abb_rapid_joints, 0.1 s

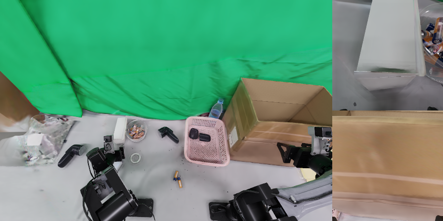R joints -74 67 79 -78 -54 -62, 195 -400 309, 85 1 -53, 1 -100 -1, 92. L joints 42 75 14 24 35 18, 275 359 53, 86 2 -51, 7 -99 8, 73. Camera -66 78 817, 63 1 -78, 4 -100 1
T_ROB_R: MoveAbsJ [-73.8,67.3,79.3,-78.2,-53.8,-61.6], vmax, fine, tool0;
T_ROB_R: g_MoveTo 92.0;
T_ROB_L: MoveAbsJ [42.3,75.2,14.0,23.9,34.8,18.2], vmax, fine, tool0;
T_ROB_L: g_MoveTo 73.2;

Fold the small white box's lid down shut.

T_ROB_L: MoveAbsJ [39.1,82.6,15.3,31.5,32.2,16.0], vmax, fine, tool0;
T_ROB_L: g_MoveTo 74.5;
